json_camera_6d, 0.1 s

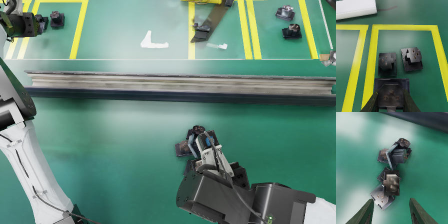R 87 134 593, -15 -13 98, 95 -30 10, 53. L -423 -272 869, 4 -33 94, 100 0 -4, 32. Camera 699, -6 -44 -89
{"right": {"position": [0.087, 0.134, 0.593], "rotation": [-0.277, -0.947, -0.163, 0.950, -0.296, 0.102], "gripper": 0.053}, "left": {"position": [-0.423, -0.272, 0.869], "rotation": [-0.014, -0.942, -0.334, 0.999, 0.000, -0.042], "gripper": 0.032}}

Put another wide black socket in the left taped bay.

{"right": {"position": [0.087, 0.134, 0.600], "rotation": [-0.279, -0.948, -0.154, 0.949, -0.297, 0.104], "gripper": 0.053}, "left": {"position": [-0.424, -0.268, 0.877], "rotation": [-0.018, -0.945, -0.327, 0.998, 0.001, -0.058], "gripper": 0.000}}
